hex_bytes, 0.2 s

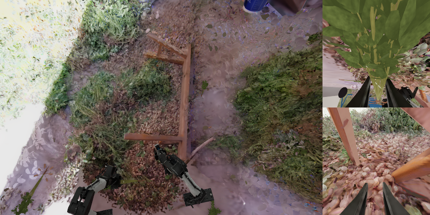R -41 1457 347, -44 42 79, 87 0 49, 32. L -306 1442 80, 42 91 0, -3 2 100, 30. Camera 1520, 0 89 45, 100 0 0

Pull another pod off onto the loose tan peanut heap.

8467FE74D7FF7F47FDA7C800800800800800800FF6
